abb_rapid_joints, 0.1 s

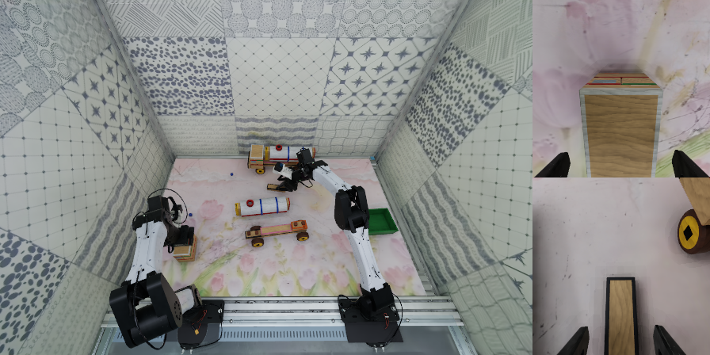R joints 18 148 128 -42 -40 -51, 531 -15 50, 15 73 -67, 98 -19 1, 50. L joints 21 70 51 -61 2 16, 216 379 106, 17 2 -98, 7 -100 0, 80. Camera -112 59 894, 63 -1 -78, -1 -100 0
T_ROB_R: MoveAbsJ [18.0,147.9,128.1,-41.6,-40.2,-51.4], vmax, fine, tool0;
T_ROB_R: g_MoveTo 49.8;
T_ROB_L: MoveAbsJ [20.8,69.7,51.4,-60.7,1.6,15.8], vmax, fine, tool0;
T_ROB_L: g_MoveTo 80.1;

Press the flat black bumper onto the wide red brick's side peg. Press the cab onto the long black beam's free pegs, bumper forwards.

T_ROB_R: MoveAbsJ [17.6,148.9,127.6,-39.9,-42.5,-51.8], vmax, fine, tool0;
T_ROB_R: g_MoveTo 49.0;
T_ROB_L: g_MoveTo 81.1;
